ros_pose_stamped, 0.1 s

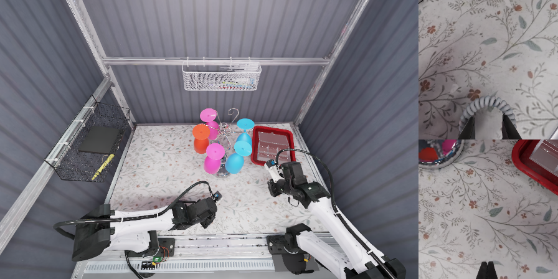R 229 -233 130, 53 22 -82, 39 -92 1, 0. L 129 46 63, 38 -43 -82, -76 -65 -1, 23. Camera -126 54 878, 64 -1 -77, -2 -100 0
right_pose: {position: {x: 0.2289, y: -0.2326, z: 0.1297}, orientation: {x: -0.935, y: -0.190, z: -0.295, w: 0.056}}
right_gripper: {position: 0.0000}
left_pose: {position: {x: 0.1294, y: 0.0462, z: 0.0629}, orientation: {x: 0.866, y: -0.402, z: 0.274, w: 0.119}}
left_gripper: {position: 0.0226}

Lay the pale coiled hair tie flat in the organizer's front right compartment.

right_pose: {position: {x: 0.2204, y: -0.2285, z: 0.1296}, orientation: {x: -0.941, y: -0.190, z: -0.274, w: 0.056}}
left_pose: {position: {x: 0.1323, y: 0.0324, z: 0.0600}, orientation: {x: 0.862, y: -0.398, z: 0.286, w: 0.128}}
left_gripper: {position: 0.0279}
